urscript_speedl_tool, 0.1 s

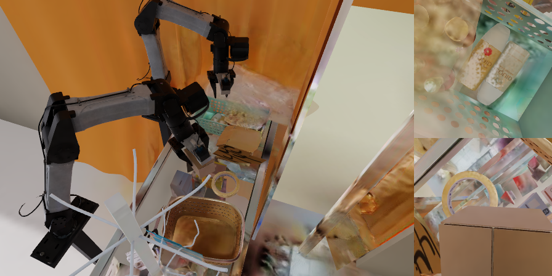R -26 657 474, 38 91 -19, -81 23 -53, 57. L 57 689 801, 3 96 -29, -99 0 -11, 42. Camera 820, 0 77 64, 100 0 0

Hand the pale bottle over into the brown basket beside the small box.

speedl(in_tool([0.123, 0.006, 0.038, -0.21, 0.09, 0.22]), a=5) # right
rq_move(129) # right
speedl(in_tool([0.012, 0.001, 0.013, -0.12, -0.05, 0.33]), a=5) # left
rq_move(141) # left
